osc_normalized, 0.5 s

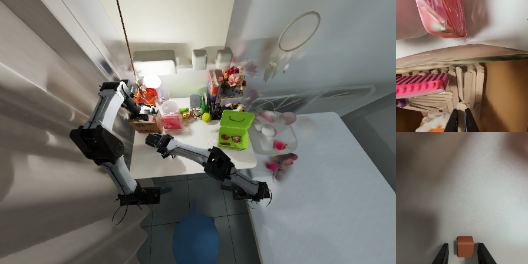R 254 163 15, 19 11 -98, 56 -83 2, 33. L 420 291 131, 0 -19 -98, -99 11 -2, 9. Camera 51 2 730, 41 -3 -91, -4 -100 2

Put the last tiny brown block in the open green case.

[0.003, -0.001, 0.001, -0.008, 0.005, 0.008, 1.00, 0.000, 0.002, -0.003, 0.000, 0.003, -0.001, 0.52]
